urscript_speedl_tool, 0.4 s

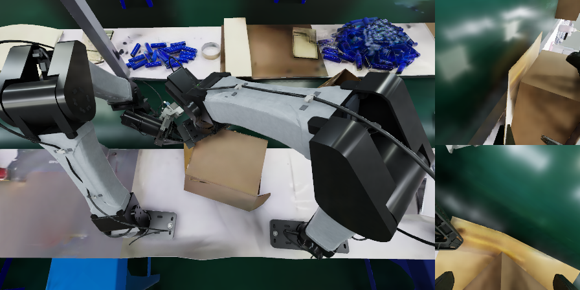R -51 498 247, -11 97 21, 86 -1 51, 92. L -116 537 237, 87 45 -22, 47 -88 5, 1. Camera 557, -2 93 38, 100 2 0

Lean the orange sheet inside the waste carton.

speedl(in_tool([0.000, 0.002, 0.001, -0.02, 0.00, 0.00]), a=5) # right
rq_move(0) # right
speedl(in_tool([-0.001, 0.000, 0.001, -0.01, 0.00, 0.00]), a=5) # left
rq_move(255) # left
